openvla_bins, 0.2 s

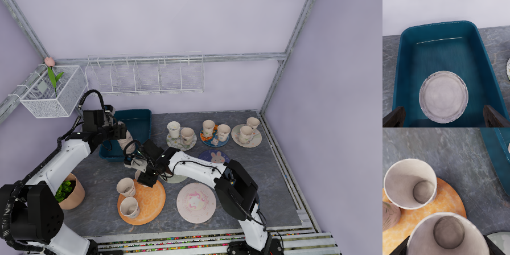R -206 208 756, -57 46 68, 17 -75 64, 69. L -350 6 813, 1 -15 99, 100 1 -1, 84. Camera 818, 0 -66 -76

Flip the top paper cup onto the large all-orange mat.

128 134 133 128 128 128 174 128 128 143 126 127 128 231
